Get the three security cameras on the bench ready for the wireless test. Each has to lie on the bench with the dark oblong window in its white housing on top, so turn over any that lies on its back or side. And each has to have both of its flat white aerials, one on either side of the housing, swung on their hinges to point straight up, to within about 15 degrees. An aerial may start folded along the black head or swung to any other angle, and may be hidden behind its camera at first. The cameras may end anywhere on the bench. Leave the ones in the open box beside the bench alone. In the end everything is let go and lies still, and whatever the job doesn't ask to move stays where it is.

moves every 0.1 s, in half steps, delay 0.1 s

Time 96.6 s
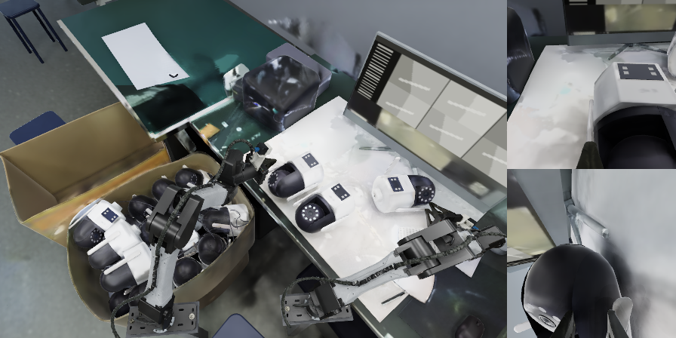C556 R645730368488532594487593466028 L513712404582522552554498416000

R495430507
R495434507
R495440507
R495450505
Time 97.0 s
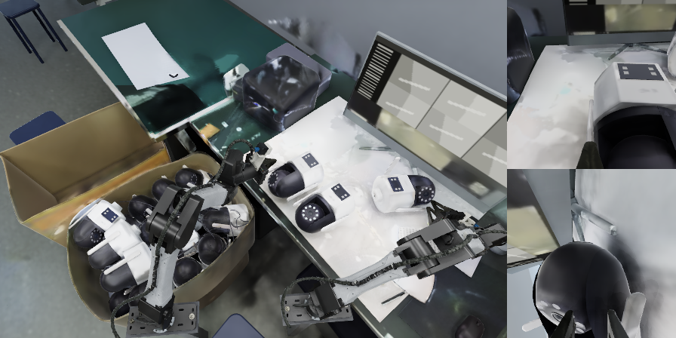C556 R645727368488533594485593466028 L513712404582522552554498416000

R495458505
R495460505
R497460505
R497462505
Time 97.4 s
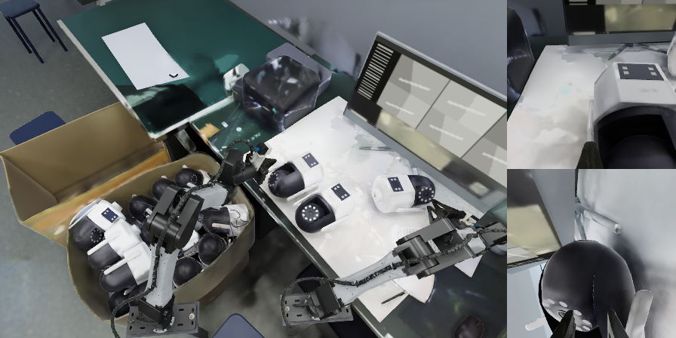C556 R645725368488533594485593466028 L513712404582522552554498416000

R498476502
R498492500
R500504498
R500506498
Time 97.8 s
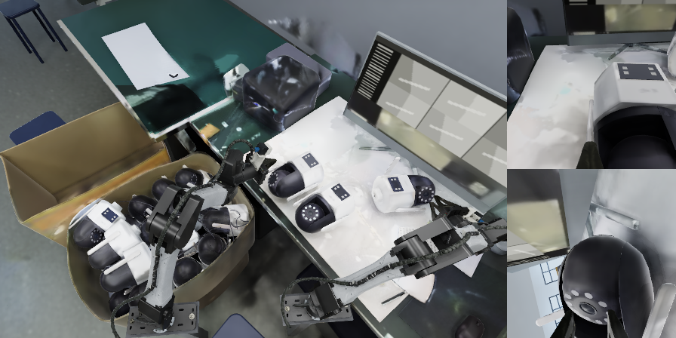C556 R644720369488532594486593466028 L513712404582522552554498416000

R500506498
R500506500
R500506500
R500506500
R500506500
R500506500
R500506500
R500504500
R501508496500510500500
R500510490498520498500
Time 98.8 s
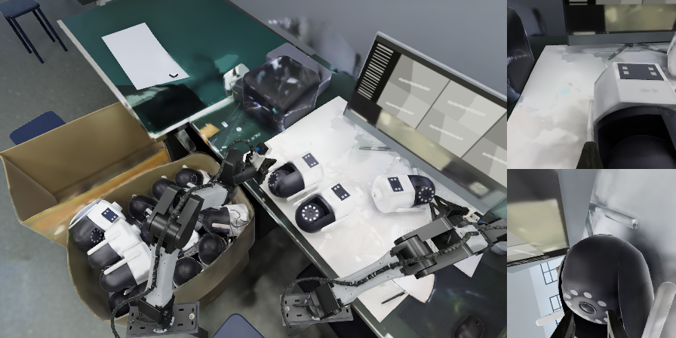C556 R644721369488532594486593466028 L513712404582522552554498416000

R497516476495534497500
R506500468494544489500
R518492466495550483500
R526492466496554478500
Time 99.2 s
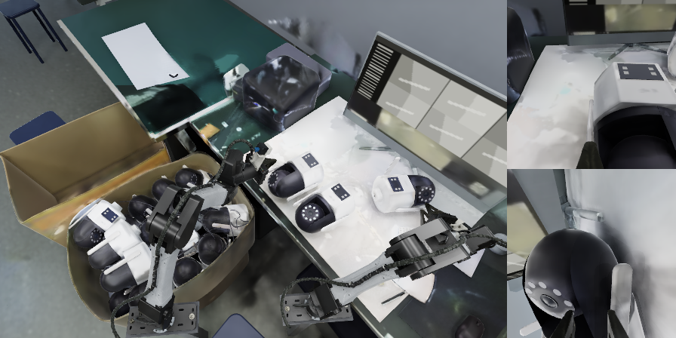C556 R639728365499537593476590464028 L513712404582522552554498416000

R530488478498542480500
R531492484498542482500
R530490488496544482500
R519494494497542484500
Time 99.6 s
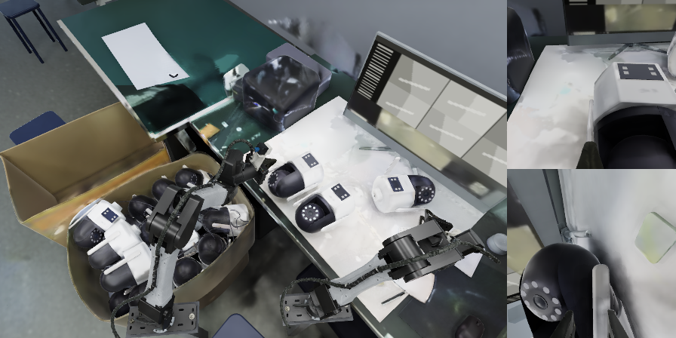C556 R639731360520541589472590465028 L513712404582522552554498416000

R515494501497536484500
R519490504499530484500
R521488502501526485500
R520482500502520487500
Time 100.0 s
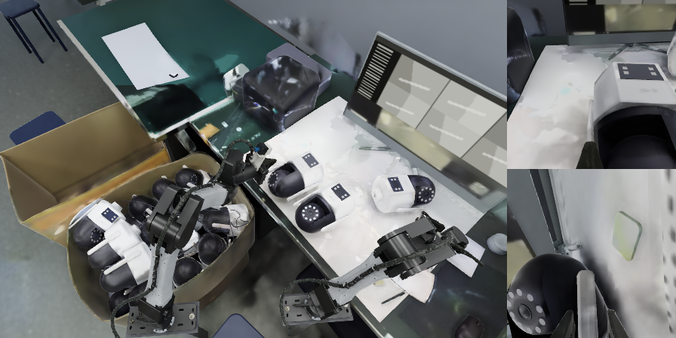C556 R638734361534543584469589466028 L513712404582522552554498416000

R516484501502518487500
R513490502500516490500
R507496503500516490500
R507494503500514492500
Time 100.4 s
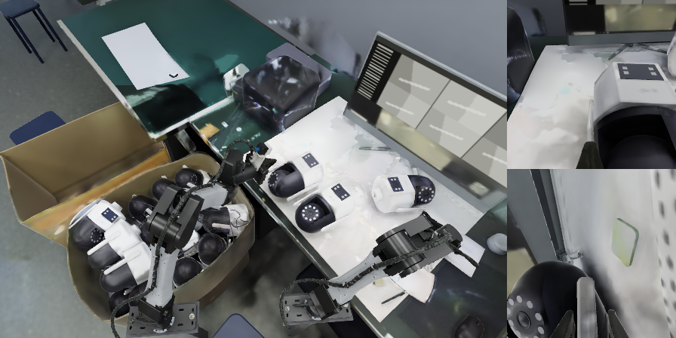C556 R639735361541543581469589468028 L513712404582522552554498416000

R508492500500510492500
R510490498503508493500
R509490496503506493500
R507490496501504494500
